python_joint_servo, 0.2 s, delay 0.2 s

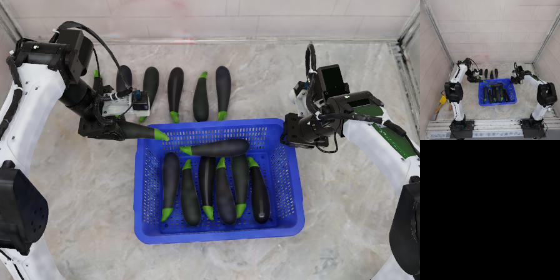R joints 11 105 77 -46 -20 14, 377 -173 100, 19 37 -91, -4 93 37, 13. L joints -5 113 106 -82 23 83, 371 204 171, -4 -38 -92, 100 1 -5, 40. Camera 0 7 883, 43 0 -90, -1 -100 0
right.servo_j([0.198, 1.824, 1.342, -0.809, -0.343, 0.238])
right.gripper.move(0.013)
left.servo_j([-0.085, 1.976, 1.850, -1.436, 0.402, 1.442])
left.gripper.move(0.040)

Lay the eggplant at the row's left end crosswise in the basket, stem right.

right.gripper.move(0.007)
left.servo_j([-0.445, 1.893, 1.761, -1.218, 0.363, 1.015])
left.gripper.move(0.033)
